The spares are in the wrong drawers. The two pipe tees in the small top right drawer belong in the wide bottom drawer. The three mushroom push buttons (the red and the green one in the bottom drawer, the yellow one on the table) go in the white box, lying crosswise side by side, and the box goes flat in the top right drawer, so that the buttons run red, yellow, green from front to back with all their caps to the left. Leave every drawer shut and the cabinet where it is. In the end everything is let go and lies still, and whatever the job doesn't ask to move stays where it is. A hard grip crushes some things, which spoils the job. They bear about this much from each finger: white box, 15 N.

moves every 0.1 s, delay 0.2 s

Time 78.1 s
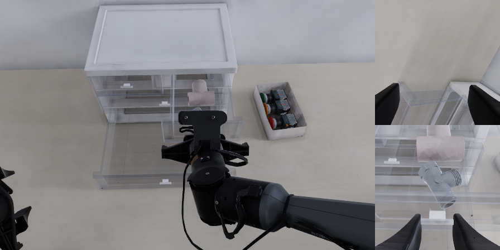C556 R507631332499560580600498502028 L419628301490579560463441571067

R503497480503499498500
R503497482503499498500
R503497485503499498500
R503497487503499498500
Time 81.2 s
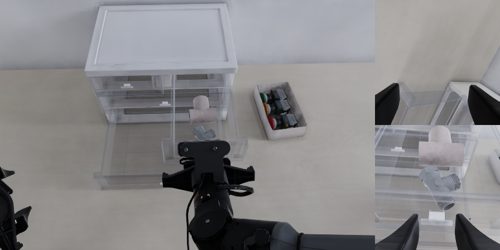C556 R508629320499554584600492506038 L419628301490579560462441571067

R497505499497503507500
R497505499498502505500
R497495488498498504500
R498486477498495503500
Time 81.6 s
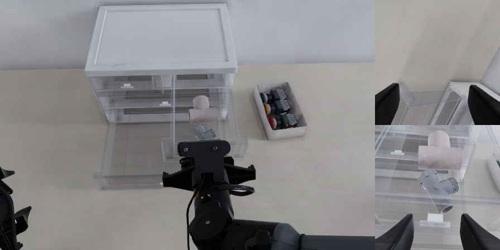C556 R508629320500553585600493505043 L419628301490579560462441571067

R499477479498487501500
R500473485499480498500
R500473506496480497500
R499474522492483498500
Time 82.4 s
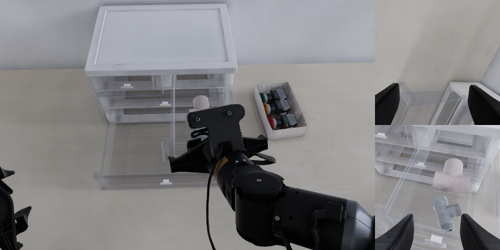C556 R508613324481560577597500524043 L419628301490579560462441571067

R494509524487498499506
R496510522486497499506
R497509522486496499500
R498509517487496499500
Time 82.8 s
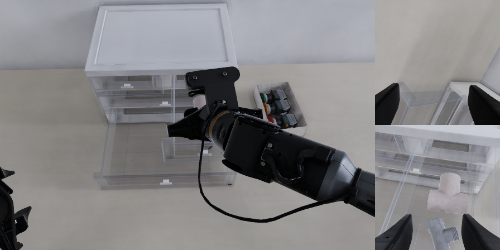C556 R507612333482568571597503522046 L419628301490579560462441571067

R498507513488497498505
R498505510489497498505
R498504508491497498500
R499504507491497498500
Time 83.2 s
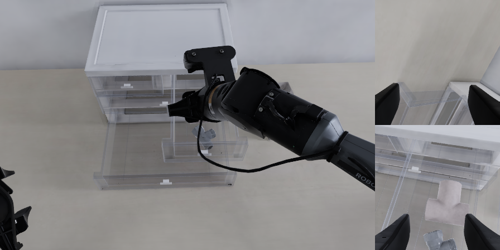C556 R506613340481578559597506524052 L419628301490579560462441571067

R499504507492498499500
R499504507492498499500
R498504506493498499500
R498505503494498499500
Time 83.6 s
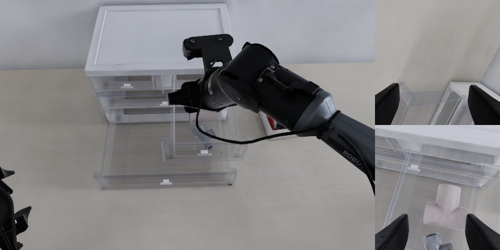C556 R506612343481583552597507524053 L419628301490579560462441571067

R498506500496498499500
R498506499
R498505500
R498505501
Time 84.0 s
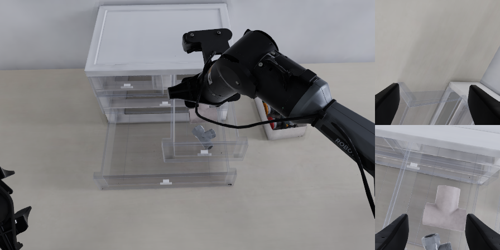C556 R507612344481586548597507525053 L419628301490579560462441571067

R498504500
R499503500
hold
hold
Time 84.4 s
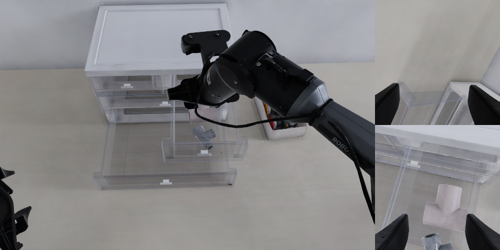C556 R506613344481586547596507526053 L419628301490579560462441571067

hold
R501514507502506498500
R502526514504512496500
R502524513504511496500
R501526513504509496500
R499523512503507496500
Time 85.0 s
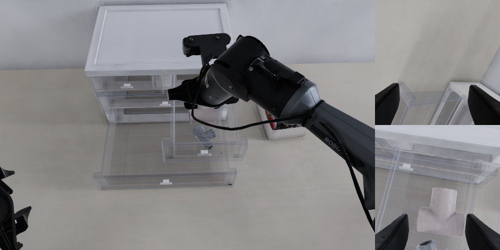C556 R507616346485586549598506521053 L419628301490579560462441571067

R499522512503506497500
R499518510502505497500
R498514509502503498500
R497512507
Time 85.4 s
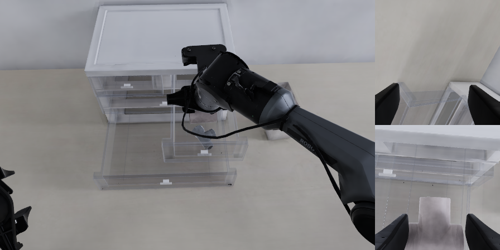C556 R508625351495586552599500510053 L419628301490579560462441571067

R496508507501501499500
R496506506
R496506506
R497506505500500499500
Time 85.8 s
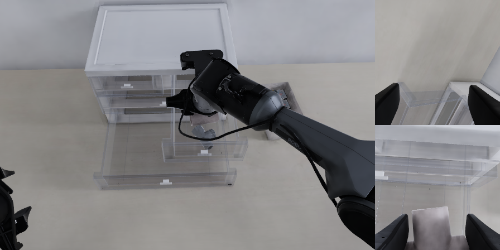C556 R508630353498586551600498508053 L419628301490579560462441571067

R498506506
R499505505
R500502503
R500500503
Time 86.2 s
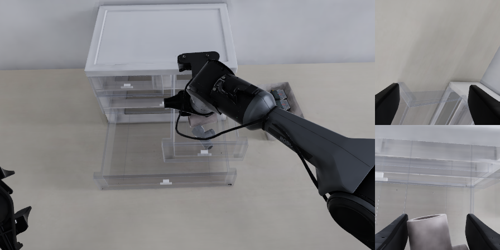C556 R507632354498586551600497508053 L419628301490579560462441571067

R499499502501501500495
R499498502501501500495
R500499502501501500490
R501499501501500500490
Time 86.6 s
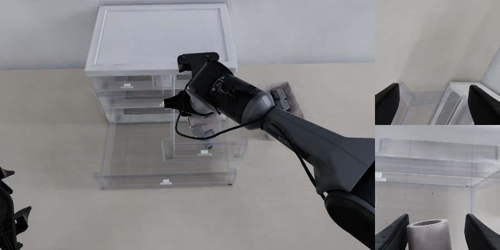C556 R507633354499586551600497508051 L419628301490579560462441571067

R501500501501500500490
R501500500501500500490
R500500500501500500490
R500500500500500500490
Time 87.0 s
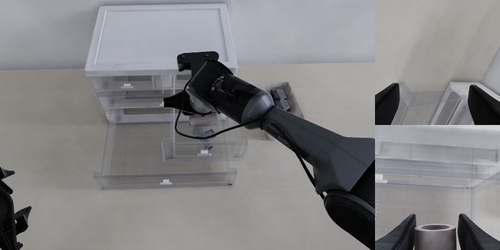C556 R507632355499586551600497508037 L419628301490579560462441571067

R500500499500500500495
R500500499500500500495
R500500499500500500495
R500500499500500500505
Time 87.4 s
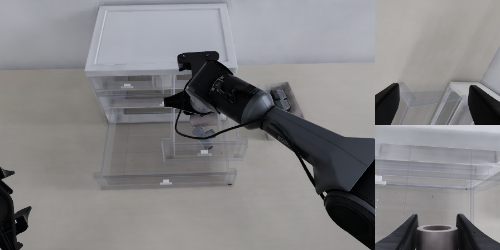C556 R507632355499586551600497507035 L419628301490579560462441571067

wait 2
R499484499502500502500
R499469500505500505500
R494448500509501508500
R489432500512503511500
R475442500511505512500
R464458499509505511500
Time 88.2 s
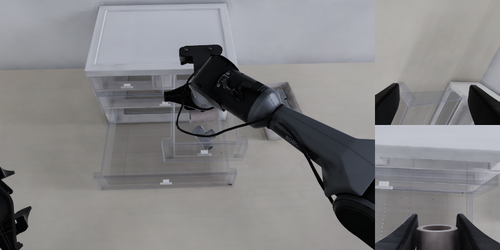C556 R506625355496583555600501506035 L419628301490579560462441571067

R458474498506505509500
R469489498503504505500
R469496499503504505500
R464497500504503506500
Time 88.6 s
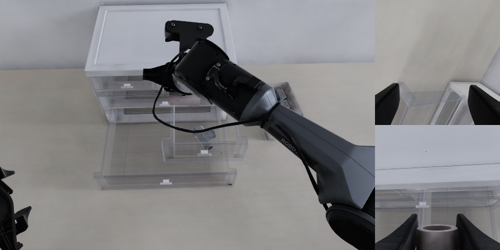C556 R495611355489576564599513502035 L419628301490579560462441571067

R458495502505504508500
R468495501504503507500
R468501499503503507500
R466505500504503508500
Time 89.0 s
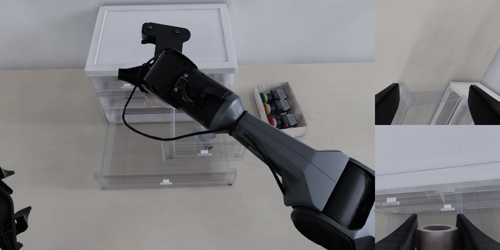C556 R485612356487573567598518500035 L419628301490579560462441571067

R461508502505503509500
R471506502504502507500
R472513502503502506500
R473518503503502506500
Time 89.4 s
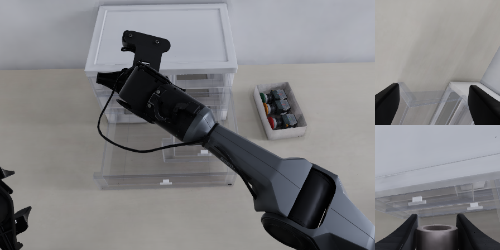C556 R474614355484569570597526497035 L419628301490579560462441571067

R470524504503503507500
R478518503503502505500
R484521503502502503500
R488525504
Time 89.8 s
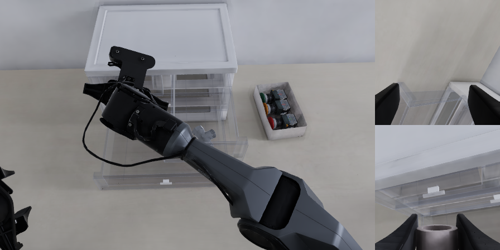C556 R464624356482567572595531494035 L419628301490579560462441571067

R488531505501502502500
R490525504
R495529503499501499500
R497530503499501498500
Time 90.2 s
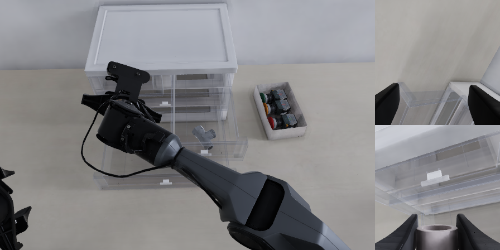C556 R461631356483566573594533493035 L419628301490579560462441571067

R498532503499501498500
R499539503498501497500
R500541502498501496500
R500536502498500496500
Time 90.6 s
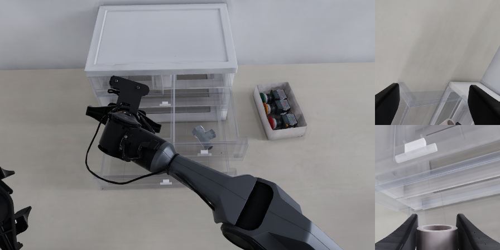C556 R461644357486569571595529490035 L419628301490579560462441571067

R500523502
R499516502
R499512502500500499500
R499512502
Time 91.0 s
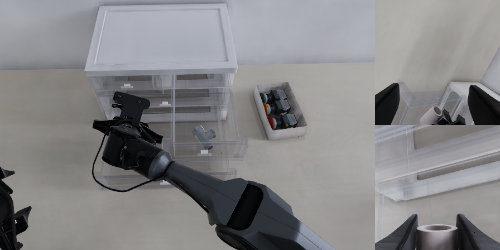C556 R461656357490572569596525488035 L419628301490579560462441571067

R499512502
R499508502500500499500
R499506502
R499505502
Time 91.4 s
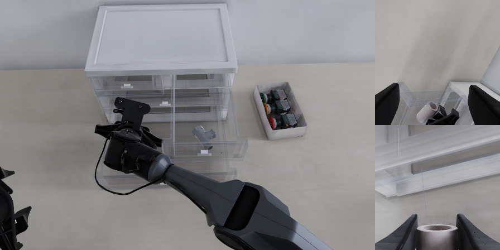C556 R462662357491572568597523488035 L419628301490579560462441571067

R500505501500500499500
R499506501
R499504502
R500503501
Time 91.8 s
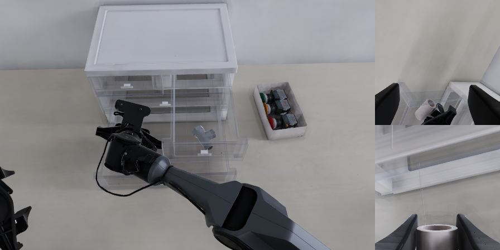C556 R461664357492573568597522488035 L419628301490579560462441571067

R501503501
R501504500
R501504500
R501503500
